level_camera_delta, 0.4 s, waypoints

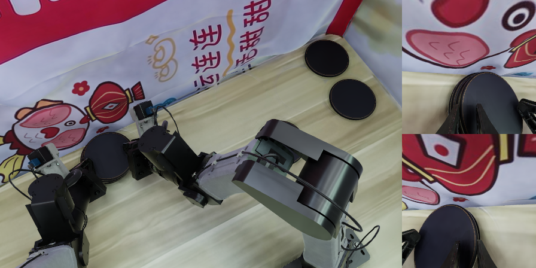R -151 778 311, -67 54 50, 73 42 54, 21. L -245 777 265, -4 53 85, 84 -44 32, 22. Camera 817, 0 92 40, 100 0 0

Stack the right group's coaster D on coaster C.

R524500510500505498499 L489503481496499501499
